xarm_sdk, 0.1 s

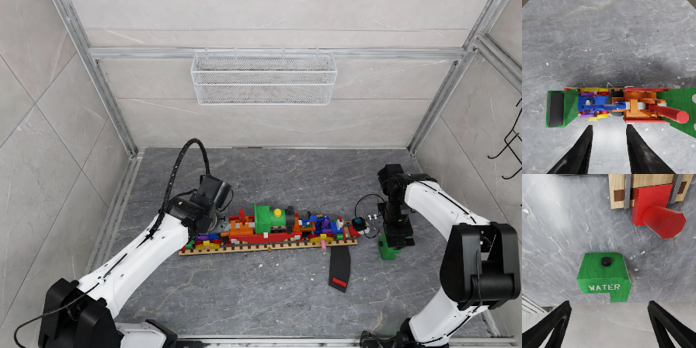R 308 -338 99, 2 -25 -97, 100 -2 3, 93. L 305 191 174, 50 0 -86, 8 -100 5, 41. Camera -120 65 888, 64 -1 -77, 0 -100 1
right.set_servo_cartesian([308.3, -337.7, 99.4, 178.4, 14.6, 88.7])
right.set_gripper_position(840)
left.set_servo_cartesian([305.0, 191.1, 173.7, 177.0, -30.1, 5.9])
left.set_gripper_position(373)

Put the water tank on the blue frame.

right.set_servo_cartesian([303.3, -337.9, 97.4, 179.7, 14.6, 89.4])
right.set_gripper_position(850)
left.set_servo_cartesian([305.0, 191.2, 173.8, 177.0, -30.0, 5.9])
left.set_gripper_position(380)
